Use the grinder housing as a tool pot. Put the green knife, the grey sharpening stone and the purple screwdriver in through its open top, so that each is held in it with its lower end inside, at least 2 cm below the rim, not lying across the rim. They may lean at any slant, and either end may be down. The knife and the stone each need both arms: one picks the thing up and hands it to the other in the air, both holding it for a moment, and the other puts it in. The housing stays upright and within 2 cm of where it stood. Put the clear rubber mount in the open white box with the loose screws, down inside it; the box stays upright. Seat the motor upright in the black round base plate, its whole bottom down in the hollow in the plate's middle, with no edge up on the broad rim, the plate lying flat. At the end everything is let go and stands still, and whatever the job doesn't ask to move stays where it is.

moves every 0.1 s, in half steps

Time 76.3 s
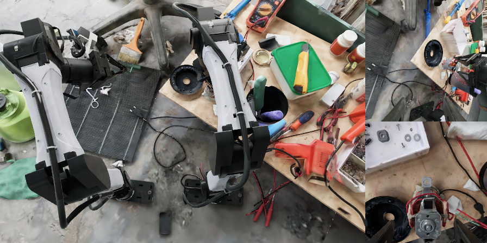C570 R525660342521597513555499416073 L458639336563568538571430506046

R510522499
R510524494
R510516494
R510506494
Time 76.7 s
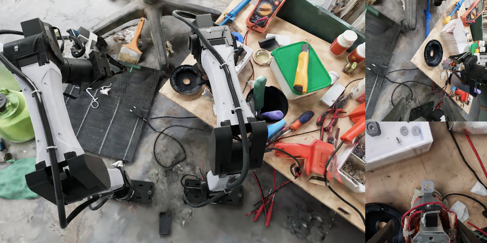C570 R525666342522597511555497416073 L458639336563568538571430506046

R512500495
R511496497506500501500
R509496496506500501500
R509496496506500501500
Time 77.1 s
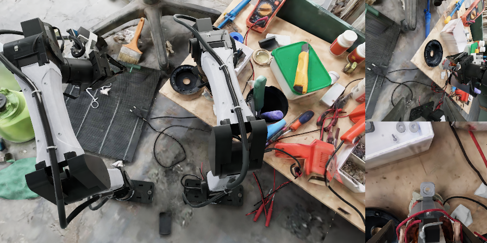C570 R526670341522597511555497416073 L458639336563568538571430506046

R509494496506500501500
R508488498507500500500
R508482498507500500500
R508480498507500500500
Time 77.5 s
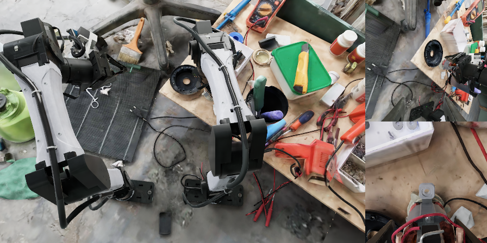C570 R526671341522597510555496416073 L458639336563568538571430506046

R508480498508500502500
R508480498508500502500
R507482500506500501500
R503492499
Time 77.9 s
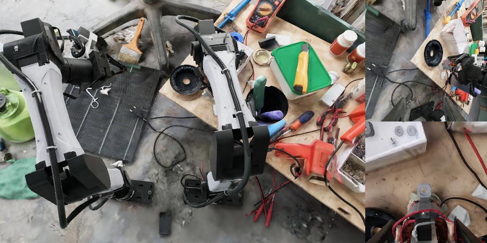C570 R527669341522597513554499416073 L458639336563568538571430506046

hold
hold
hold
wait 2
R499498502500500500491
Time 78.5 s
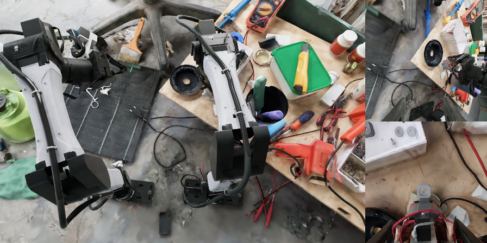C570 R527669341522597513555499416071 L458639336563568538571430506046

R499498502500500500491
R499498502500500500482
R499498502500500500482
R499498502500500500482
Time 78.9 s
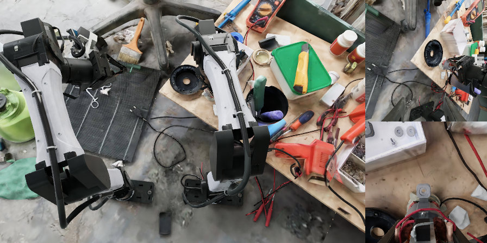C570 R527669341522597513555499416054 L458639336563568538571430506046

R499498502502500501482
R499498502500500500491
R499498502500500500491
R499470502502500501491
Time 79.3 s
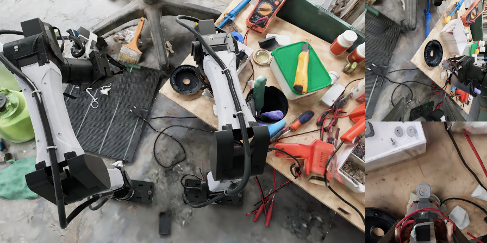C570 R527668341522597513555499416054 L458639336563568538571430506046

R499440502
R476428521504496500490
R453432545509492501490
R453460542507492500490
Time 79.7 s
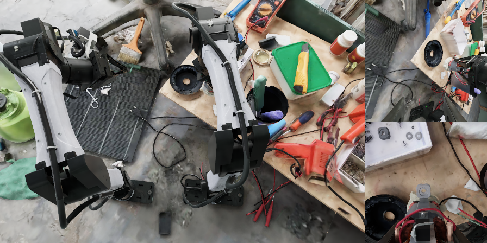C570 R524659342521597512557498418054 L458639336563568538571430506046

R440482539505492499490
R434490538505492499490
R431490539505492499490
R433498540505492499490
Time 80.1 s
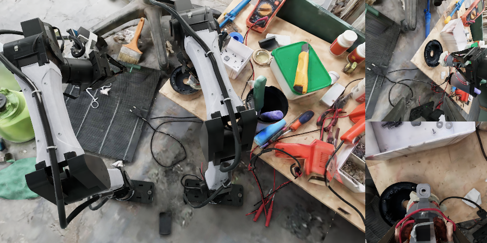C570 R513658348519597514563499422054 L458639336563568538571430506046

R442504536505492499490
R448506530504494498490
R467500520
R482506515505500499490
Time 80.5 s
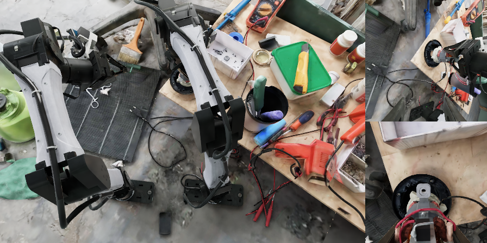C570 R505661351519597514566498425054 L458639336563568538571430506046

R492512509507502500490
R496520507505502499490
R499522497
R500516496
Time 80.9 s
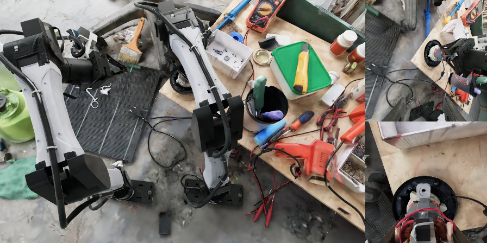C570 R505665353519597514566498425054 L458639336563568538571430506046

R498510499
R499510497
R500510496
R499506495
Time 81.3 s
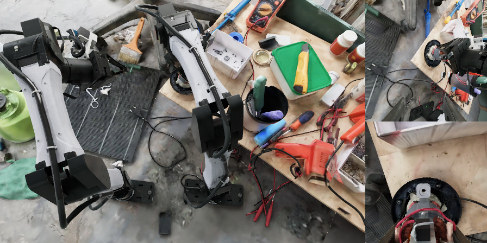C570 R505667353518597515566499425054 L458639336563568538571430506046

R500504493
R500504496
R500504496
R500504496
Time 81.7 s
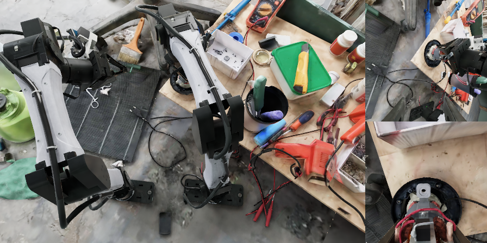C570 R505667353518597515566499425054 L458639336563568538571430506046

R500504496
R500504496
R500504496
R500504496
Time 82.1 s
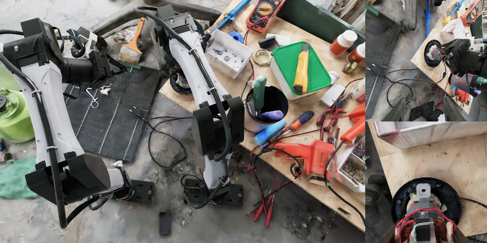C570 R505667353519597517566500425054 L458639336563568538571430506046

R500504496
R500504496
R499504497
R499504497
R499504497
R499504497
R499504497
R499504497
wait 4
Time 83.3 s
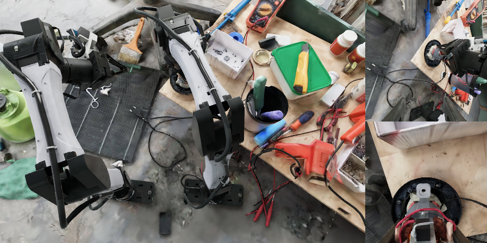C570 R505667353519597517566500424054 L458639336563568538571430506046

R500504500500500500520
R500502500500500500520
R500500500500500500513
R497492505
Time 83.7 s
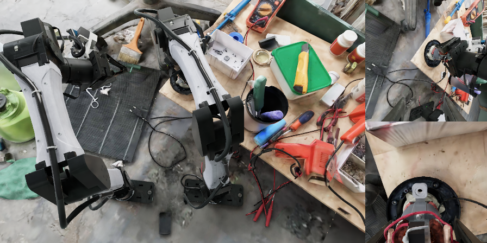C570 R505669352520597515566498425072 L458639336563568538571430506046

R497492505
R497492505
R498456508510500503500
R498420508516500505500
R506386506523496504500
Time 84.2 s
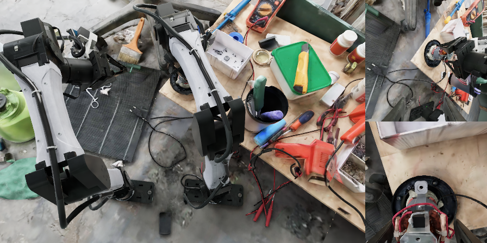C570 R505663352519597517566500425072 L458639336563568538571430506046

R515372497526490503500
R536376482525476496500
R555386474527464490500
R569398464522454483500
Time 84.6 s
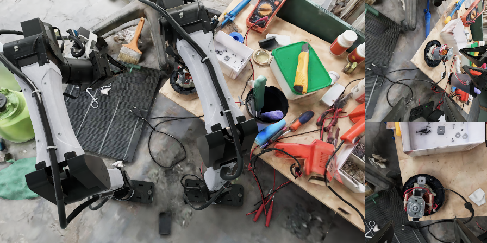C570 R508645348516594530573509433072 L458639336563568538571430506046

R580408461518452478500
R582420458512448475500
R581428457511446474500
R555454469505458480500
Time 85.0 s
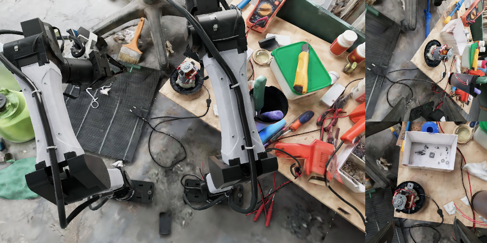C570 R521631342517589543587507450072 L458639336563568538571430506046

R527478481501472487500
R506498494497482494500
R504502498498490496500
R505502499498494499500
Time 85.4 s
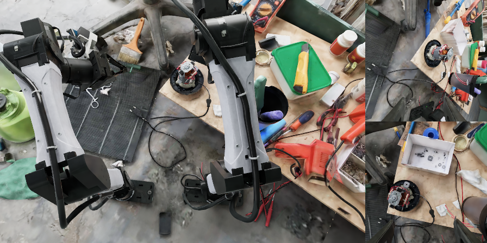C570 R522629340517588545591504458072 L458639336563568538571430506046

R505502499
R504502498
hold
hold
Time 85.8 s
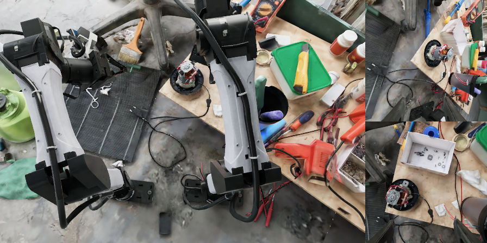C570 R523630340517588544592503460072 L458639336563568538571430506046

hold
hold
hold
hold
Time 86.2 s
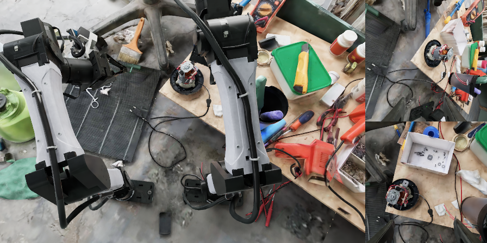C570 R523630340516588544592503460072 L458639336563568538571430506046

hold
hold
hold
hold
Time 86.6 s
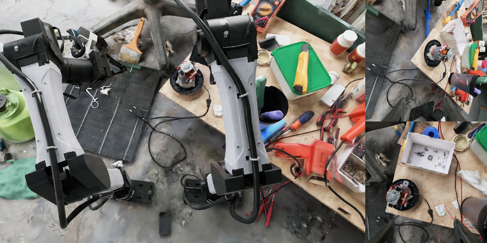C570 R523630340516588544592503460072 L458639336563568538571430506046

hold
hold
hold
hold
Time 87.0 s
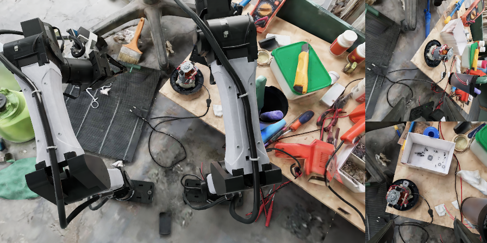C570 R523630340516588544592503460072 L458639336563568538571430506046

hold
hold
hold
hold
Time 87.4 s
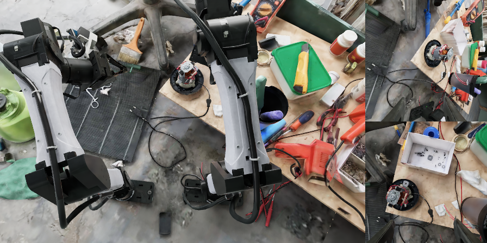C570 R523630340516588544592503460073 L458639336563568538571430506046

done
